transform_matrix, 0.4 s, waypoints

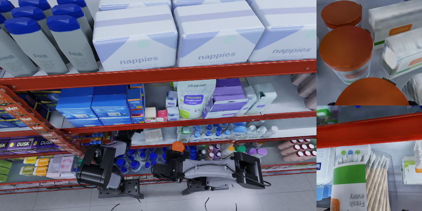R 154 -86 115, 75 -16 -64, 21 98 0, 68. L 369 126 75, 83 -28 -49, -32 -95 0, 68. Camera -84 11 980, 51 -1 -86, -6 -100 -2
right matrix: -0.621 0.211 0.755 0.154 0.135 0.977 -0.163 -0.086 -0.772 0.000 -0.636 0.115; gripper: 0.068
left matrix: 0.462 -0.324 0.825 0.369 -0.157 -0.946 -0.284 0.126 0.873 0.002 -0.488 0.075; gripper: 0.068

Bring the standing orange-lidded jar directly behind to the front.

right matrix: -0.622 0.210 0.755 0.154 0.133 0.978 -0.163 -0.086 -0.772 -0.001 -0.636 0.115; gripper: 0.063
left matrix: 0.465 -0.287 0.838 0.308 -0.142 -0.958 -0.249 0.138 0.874 -0.003 -0.486 0.088; gripper: 0.063
